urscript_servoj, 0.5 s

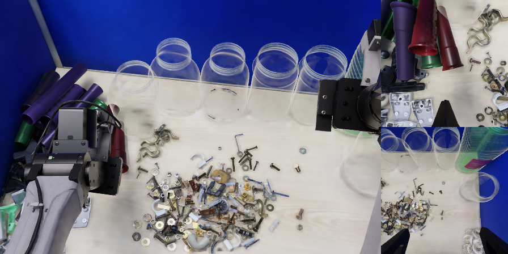R joints -13 77 100 -84 -5 -12, 280 -210 318, 49 -1 -87, 0 -100 1, 92. L joints 8 58 36 -41 1 8, 233 203 91, 44 5 -90, 2 -100 -5, 0. Camera -86 -17 811, 53 8 -85, 14 -99 0
servoj([-0.2195, 1.3462, 1.7444, -1.4624, -0.0869, -0.2048]) # right
rq_move(1) # right
servoj([0.1474, 1.0064, 0.6238, -0.7186, 0.0241, 0.1373]) # left
rq_move(255) # left

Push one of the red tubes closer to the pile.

rq_move(0) # right
servoj([-0.0231, 1.0606, 0.3921, -0.3441, -0.1477, -0.0670]) # left
